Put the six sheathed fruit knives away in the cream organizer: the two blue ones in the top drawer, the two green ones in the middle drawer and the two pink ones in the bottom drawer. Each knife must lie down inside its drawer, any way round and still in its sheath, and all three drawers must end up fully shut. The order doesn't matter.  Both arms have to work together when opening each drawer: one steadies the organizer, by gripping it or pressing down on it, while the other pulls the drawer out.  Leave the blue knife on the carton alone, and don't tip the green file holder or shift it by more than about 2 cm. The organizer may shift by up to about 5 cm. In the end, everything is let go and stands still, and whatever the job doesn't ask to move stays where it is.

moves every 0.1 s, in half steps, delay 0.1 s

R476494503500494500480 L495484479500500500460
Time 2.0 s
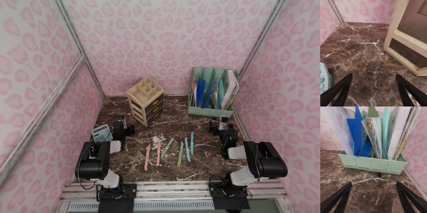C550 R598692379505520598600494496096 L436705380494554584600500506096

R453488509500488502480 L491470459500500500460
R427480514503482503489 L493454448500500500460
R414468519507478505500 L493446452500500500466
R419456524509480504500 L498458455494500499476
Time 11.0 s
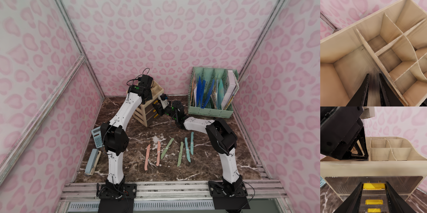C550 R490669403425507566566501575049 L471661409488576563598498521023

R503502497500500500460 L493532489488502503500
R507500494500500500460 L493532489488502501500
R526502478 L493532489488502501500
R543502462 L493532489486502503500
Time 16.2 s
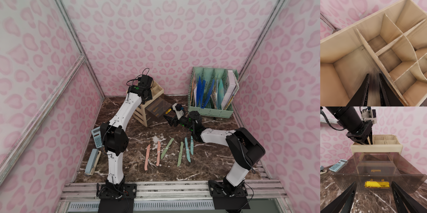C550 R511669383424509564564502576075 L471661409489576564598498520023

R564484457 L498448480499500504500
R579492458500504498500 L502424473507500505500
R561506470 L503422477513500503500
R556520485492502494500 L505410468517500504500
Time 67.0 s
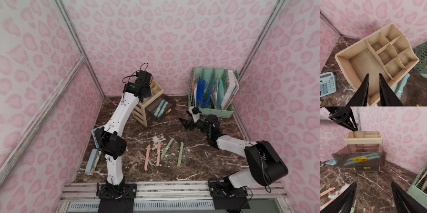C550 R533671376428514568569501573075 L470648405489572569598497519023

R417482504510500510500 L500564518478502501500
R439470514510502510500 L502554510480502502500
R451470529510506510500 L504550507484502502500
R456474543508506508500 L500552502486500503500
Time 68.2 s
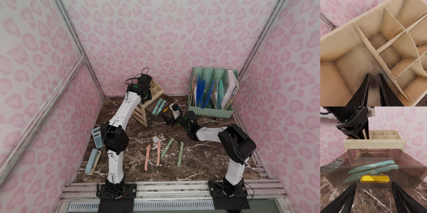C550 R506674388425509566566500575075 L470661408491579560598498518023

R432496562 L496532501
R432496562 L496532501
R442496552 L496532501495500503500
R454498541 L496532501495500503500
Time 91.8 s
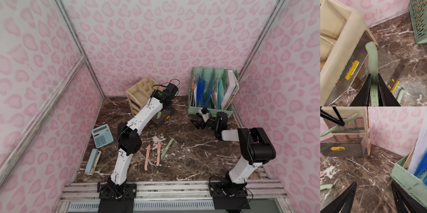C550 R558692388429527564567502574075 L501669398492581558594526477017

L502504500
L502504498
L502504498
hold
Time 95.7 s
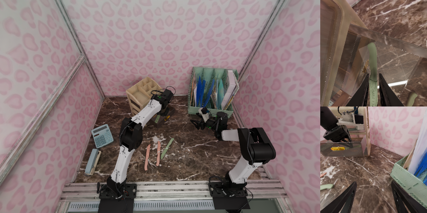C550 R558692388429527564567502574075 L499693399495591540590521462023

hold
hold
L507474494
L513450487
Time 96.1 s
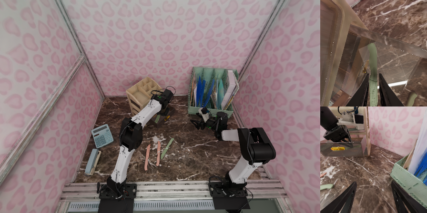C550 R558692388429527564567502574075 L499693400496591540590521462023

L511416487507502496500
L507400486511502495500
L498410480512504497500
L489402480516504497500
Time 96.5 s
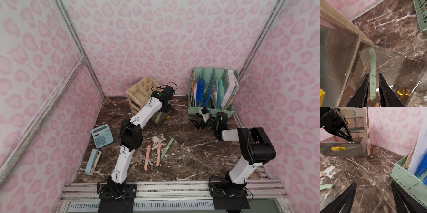C550 R558692388429527564567502574075 L502682400499589545590520462023

L494410462513504495500
L500424445509504494500
L509454420501506496500
L514478409495506495500
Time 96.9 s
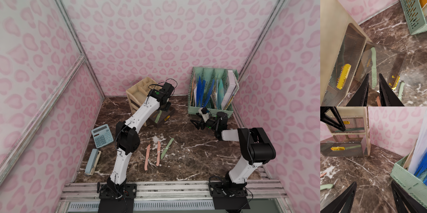C550 R558692388429527564567502574075 L502672394503587549590520460023

L515486413494504493500
L518490416496502491500
L518492416495500487500
L519496412495502487500
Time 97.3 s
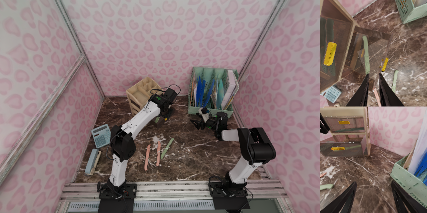C550 R558692388429527564567502574075 L504673381504589545588518456023

L515492437497500488500
L514504442497500488500
L512518442497500488500
L510536426493500489500
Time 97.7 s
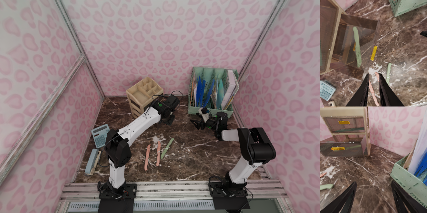C550 R558692388429527564567502574075 L507676369508591541588513454023

L510518444495500489500
L514522454499500486500
L512532461499500486500
L507552449497500488500
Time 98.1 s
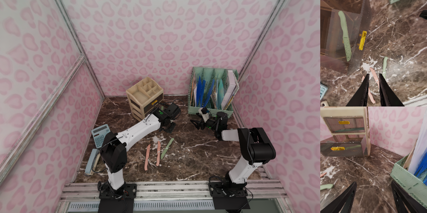C550 R558692388429527564567502574075 L508684361510592537587510452023

L508534463497500488500
L513534464499502488500
L513536466501500485500
L509548457499500486500
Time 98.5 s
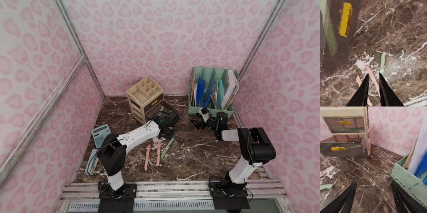C550 R558692388429527564567502574075 L508693354512593534587507450023

L511536465499502488500
L512528473499500488500
L512518481501500487500
L509520477502500489500
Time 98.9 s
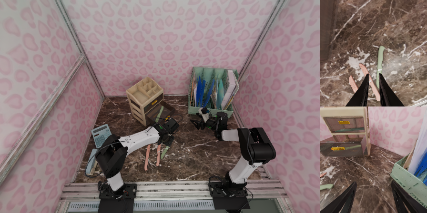C550 R558692388429527564567502574075 L508701349515594532586504449023

L507518478500500490500
L506512480500500492500
L505506485500498492500
L505504485500500492500
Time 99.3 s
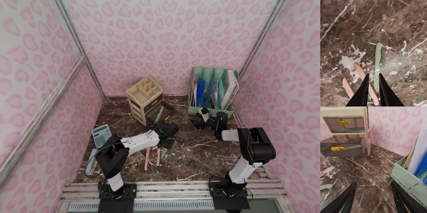C550 R558692388429527564567502574075 L509705347516594531586502448023

L503504485501500494500
L500506484501500494500
L500506484499500494500
L501500485
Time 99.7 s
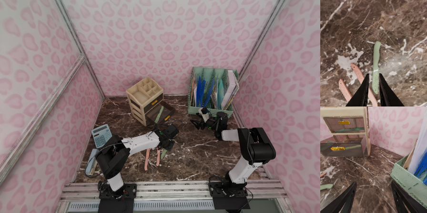C550 R558692388429527564567502574075 L509708345517594530585501448023

L502494489
L500492492
L498494492
L498494492
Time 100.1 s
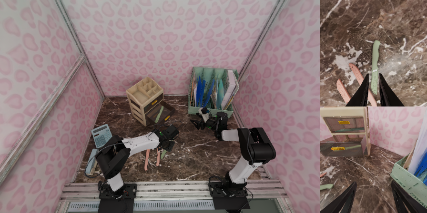C550 R558692388429527564567502574075 L510708345518594530585500448023

L498494492
L499496494
hold
hold
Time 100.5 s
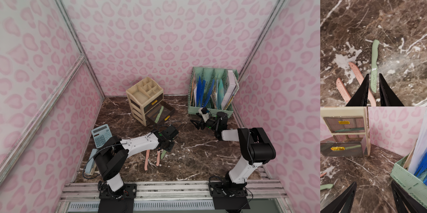C550 R558692388429527564567502574075 L510707344520593530586499448023

hold
hold
hold
L504518507500500500515
L507532513500500500515
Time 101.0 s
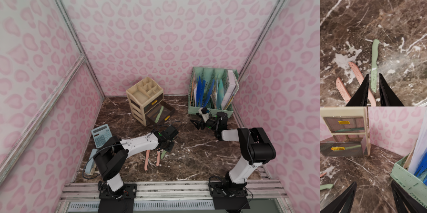C550 R558692388429527564567502574075 L510707344520593530586499448026

L510542516500502500508
L510550516
L507548513
L505540513
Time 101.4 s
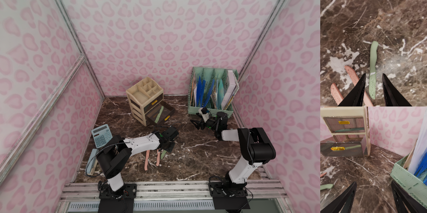C550 R558692388429527564567502574075 L511712345521593530585498448037

L503534514
L501532514
L499534513
L498536511
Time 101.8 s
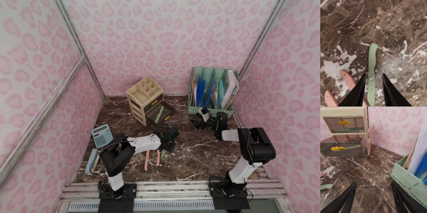C550 R558692388429527564567502574075 L513714346522593531585497448037

L496532509499502504500
L495528507499502506500
L495522505499502504500
L493520506497502505500
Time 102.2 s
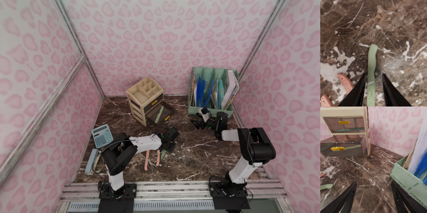C550 R558692388429527564567502574075 L513716347522592531585497448037

L493520506497502507500
L493520506497502507500
L495516503
L497504505
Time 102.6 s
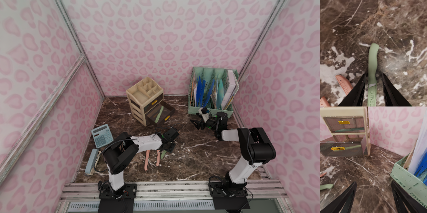C550 R558692388429527564567502574075 L513718347520593530585498447037

L501498506
L501496504
L503496503
L503496503
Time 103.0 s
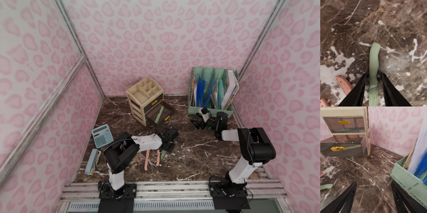C550 R558692388429527564567502574075 L512719347520593530585499447037

L503496503
L502496502
L500500500
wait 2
L498500498500500500462
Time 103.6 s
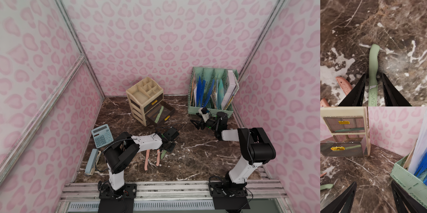C550 R558692388429527564567502574075 L513718347520593530584499447037

L498500500500500500462
L498500498500500500484
L498500498500500500485
L498500498500500500485
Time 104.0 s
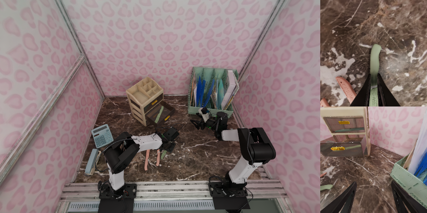C550 R558692388429527564567502574075 L513718347520593530584499447016

L495472497
L495442495
L492404510502496502490
L492370528506494499490
L491350549510490498490
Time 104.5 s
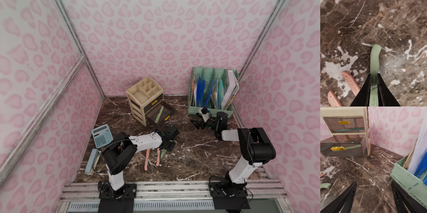C550 R558692388429527564567502574075 L512712348519594529585499447016

L479354554509490502490
L473362551506490507490
L468368548502490510490
L467378553503490512490
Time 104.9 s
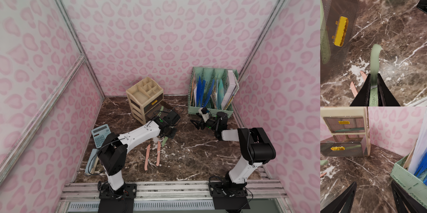C550 R558692388429527564567502574075 L513684361520590539588500453016

L466394557501490514490
L460436558498490517490
L458464559498490517490
L460482552497490515490
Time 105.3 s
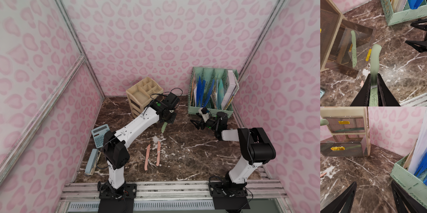C550 R558692388429527564567502574075 L510668372517588544591503459016

L464502557499490513490
L467510565502490510490
L469518571504490507490
L477514554505494505490
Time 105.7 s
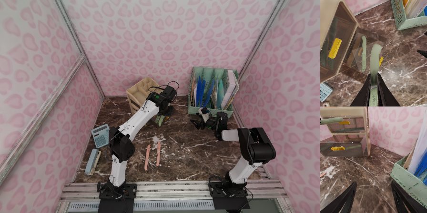C550 R558692388429527564567502574075 L504669384509589545594508466016

L482510549505494505490
L489504543509496502490
L494504546508496500490
L491508543508496500490
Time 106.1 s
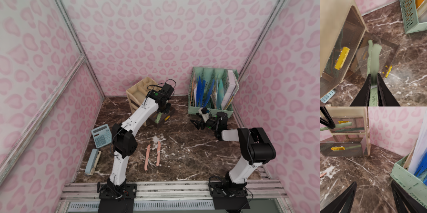C550 R558692388429527564567502574075 L501671390505589545594511469016

L495504540508496500490
L498500535508498500490
L501496533508498498490
L501496531508498498490
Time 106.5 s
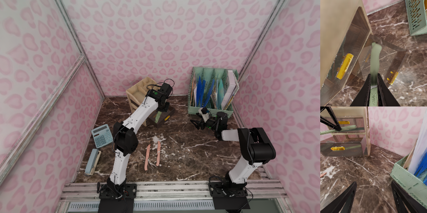C550 R558692388429527564567502574075 L500673394503589546595512471016

L500498529508498498490
L498498529508498500490
L501498524508498498490
L503494522508500498490
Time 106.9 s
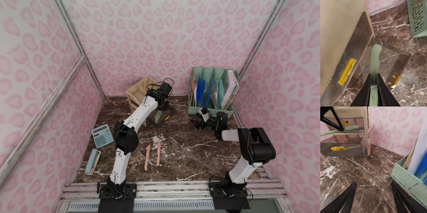C550 R558692388429527564567502574075 L499674396502588547595513472016

L504494518508500498490
L505494515506500499490
L505494513
L505494513
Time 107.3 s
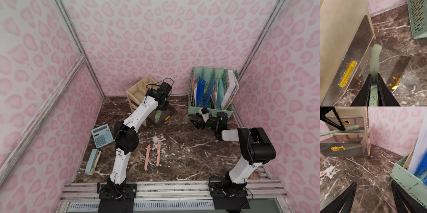C550 R558692388429527564567502574075 L499674397502588548595513472016

L504496509
L502496508
L501498504
hold
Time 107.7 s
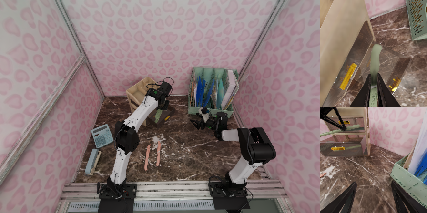C550 R558692388429527564567502574075 L499673398503587549595513472016

hold
hold
hold
L498526500500498500509
L498554500
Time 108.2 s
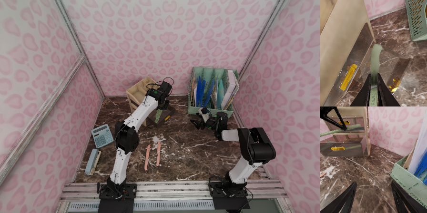C550 R558692388429527564567502574075 L499673399503587550595513472016

L498552498
L503538493493502497500
L510514500494504493500
L511522495490506494500
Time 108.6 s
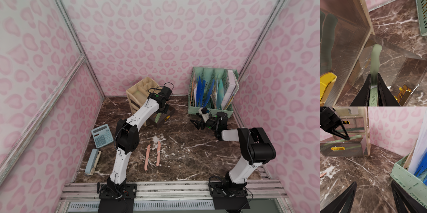C550 R558692388429527564567502574075 L499683398501589546595514472016

L511528493487506495500
L514534491483508496500
L515530486481508496500
L512526481481508498500
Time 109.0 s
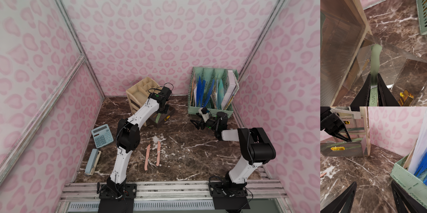C550 R558692388429527564567502574075 L500687400503591542595511469016

L509524477479508499500
L507524476479508499500
L505524478479508499500
L505526476478508501500
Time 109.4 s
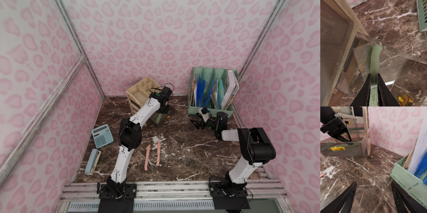C550 R558692388429527564567502574075 L502690399505593538594509466016

L503518477482506500500
L503514477485504499500
L501508477489504498500
L501506479490502500500
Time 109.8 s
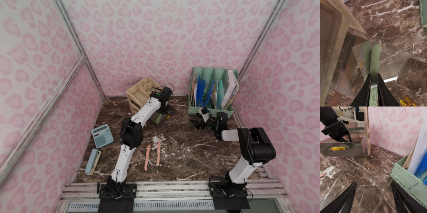C550 R558692388429527564567502574075 L502692399505594533593507464016

L500506482490502500500
L500506482492502500500
L501506485494502499500
L500506490
